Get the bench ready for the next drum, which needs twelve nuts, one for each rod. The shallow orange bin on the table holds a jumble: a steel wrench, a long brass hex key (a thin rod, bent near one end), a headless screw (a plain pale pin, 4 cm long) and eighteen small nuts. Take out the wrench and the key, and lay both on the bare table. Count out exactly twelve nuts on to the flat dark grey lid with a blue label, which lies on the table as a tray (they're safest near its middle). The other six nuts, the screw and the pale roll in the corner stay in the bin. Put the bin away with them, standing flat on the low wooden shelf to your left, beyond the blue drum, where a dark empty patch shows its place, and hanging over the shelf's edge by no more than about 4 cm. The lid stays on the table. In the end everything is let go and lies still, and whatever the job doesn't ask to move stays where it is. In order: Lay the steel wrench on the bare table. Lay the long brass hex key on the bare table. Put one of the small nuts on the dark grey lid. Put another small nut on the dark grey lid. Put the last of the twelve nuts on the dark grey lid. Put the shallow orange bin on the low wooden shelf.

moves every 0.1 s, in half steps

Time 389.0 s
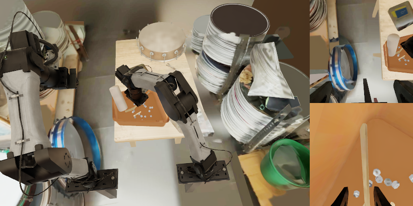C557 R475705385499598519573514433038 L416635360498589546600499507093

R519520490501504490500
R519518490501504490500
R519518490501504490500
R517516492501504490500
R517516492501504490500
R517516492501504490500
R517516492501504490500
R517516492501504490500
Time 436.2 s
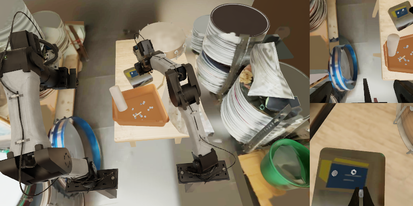C557 R477697435468580551585500553007 L416635360498589546600499507093

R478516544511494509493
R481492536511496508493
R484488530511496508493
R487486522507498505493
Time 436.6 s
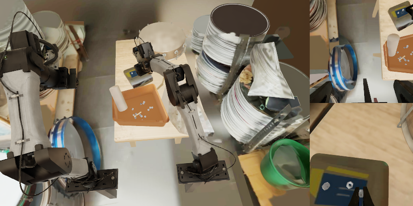C557 R475702439465577553583500555007 L416635360498589546600499507093

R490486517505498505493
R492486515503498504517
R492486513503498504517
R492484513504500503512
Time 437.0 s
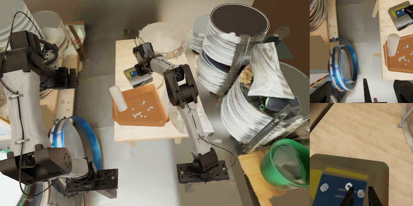C557 R475702439465577553583500555023 L416635360498589546600499507093

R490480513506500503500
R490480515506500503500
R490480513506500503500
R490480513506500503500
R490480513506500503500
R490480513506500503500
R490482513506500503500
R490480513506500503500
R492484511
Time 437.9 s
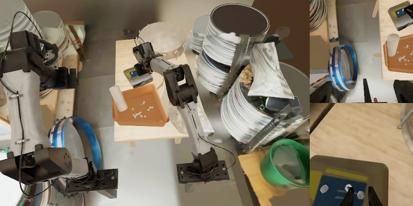C557 R475702440464577553583500555023 L416635360498589546600499507093

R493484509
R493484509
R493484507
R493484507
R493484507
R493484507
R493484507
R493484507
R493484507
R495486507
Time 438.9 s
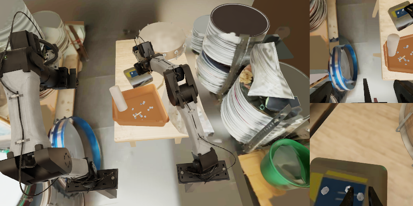C557 R475701441464576554583500555023 L416635360498589546600499507093

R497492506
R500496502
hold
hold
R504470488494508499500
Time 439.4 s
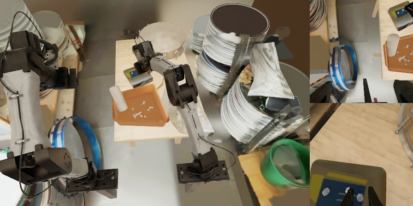C557 R475700441464576554583500555023 L416635360498589546600499507093

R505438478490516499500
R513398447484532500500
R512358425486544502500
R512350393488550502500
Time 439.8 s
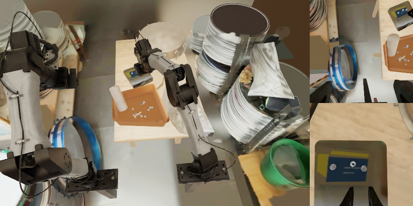C557 R478698432475586544589503546023 L416635360498589546600499507093

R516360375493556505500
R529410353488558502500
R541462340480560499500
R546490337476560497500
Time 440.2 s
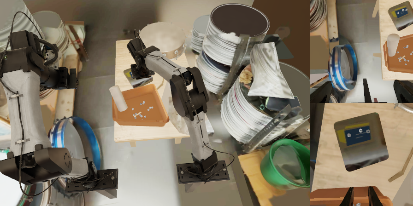C557 R481682406487591540598505521023 L416635360498589546600499507093

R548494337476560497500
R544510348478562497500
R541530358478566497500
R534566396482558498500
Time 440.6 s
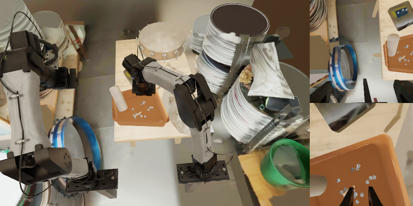C557 R485687382500596527600502494023 L416635360498589546600499507093

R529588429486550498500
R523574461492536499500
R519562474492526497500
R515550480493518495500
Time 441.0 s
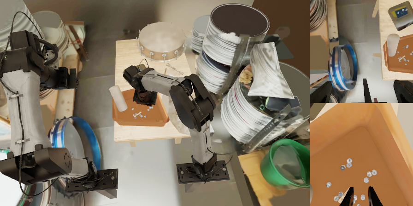C557 R487697378503597523597502477023 L416635360498589546600499507093

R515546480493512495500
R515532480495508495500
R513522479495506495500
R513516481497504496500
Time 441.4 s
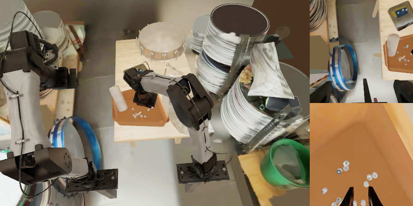C557 R487700378504597522597502474023 L416635360498589546600499507093

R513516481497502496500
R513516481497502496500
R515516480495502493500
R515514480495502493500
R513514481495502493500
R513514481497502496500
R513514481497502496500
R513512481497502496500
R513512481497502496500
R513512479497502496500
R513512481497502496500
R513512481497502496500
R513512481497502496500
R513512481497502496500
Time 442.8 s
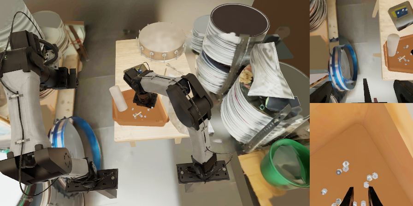C557 R487701377504597522596502473023 L416635360498589546600499507093

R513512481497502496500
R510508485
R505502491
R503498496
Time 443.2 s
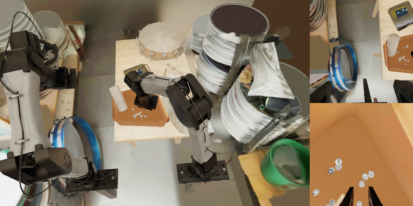C557 R488703375506598520596500473023 L416635360498589546600499507093

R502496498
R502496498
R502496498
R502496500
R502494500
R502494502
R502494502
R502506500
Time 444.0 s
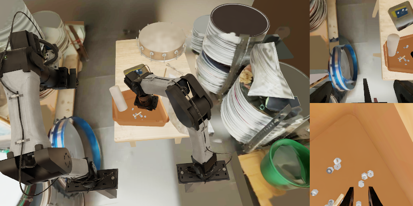C557 R489703375506598520596499473023 L416635360498589546600499507093

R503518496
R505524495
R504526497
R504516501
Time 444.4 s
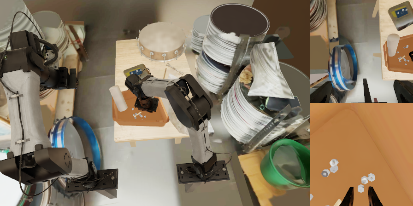C557 R489706375505598521596501473023 L416635360498589546600499507093

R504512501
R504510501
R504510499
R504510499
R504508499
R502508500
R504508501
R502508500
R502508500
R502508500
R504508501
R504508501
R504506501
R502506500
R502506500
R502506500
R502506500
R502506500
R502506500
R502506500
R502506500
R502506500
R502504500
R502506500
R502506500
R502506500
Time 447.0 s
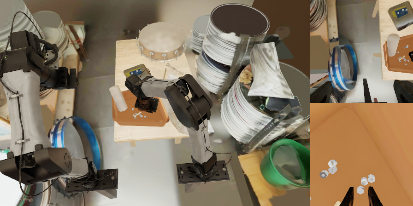C557 R489707374506598521596500473023 L416635360498589546600499507093

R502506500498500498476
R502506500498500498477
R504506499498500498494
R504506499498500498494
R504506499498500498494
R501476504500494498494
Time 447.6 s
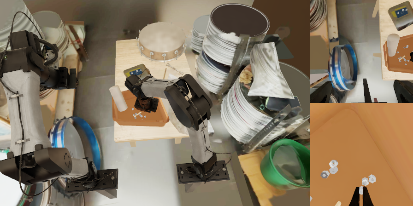C557 R489707375506598521596500473006 L416635360498589546600499507093

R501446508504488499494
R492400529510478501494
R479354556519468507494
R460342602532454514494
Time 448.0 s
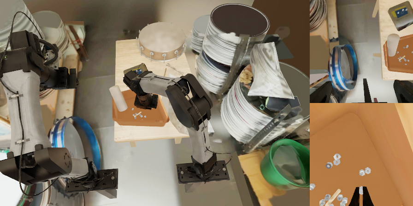C557 R488698376507598520598496483006 L416635360498589546600499507093

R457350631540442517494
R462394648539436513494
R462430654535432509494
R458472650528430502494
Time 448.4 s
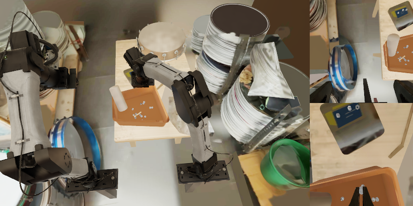C557 R481684400492591540599505509006 L416635360498589546600499507093

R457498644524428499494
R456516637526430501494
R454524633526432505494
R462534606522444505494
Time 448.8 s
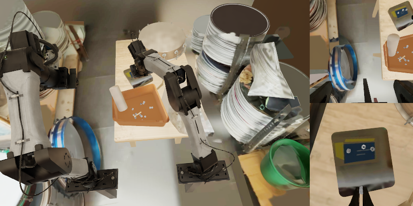C557 R476691421481587546594502535007 L416635360498589546600499507093

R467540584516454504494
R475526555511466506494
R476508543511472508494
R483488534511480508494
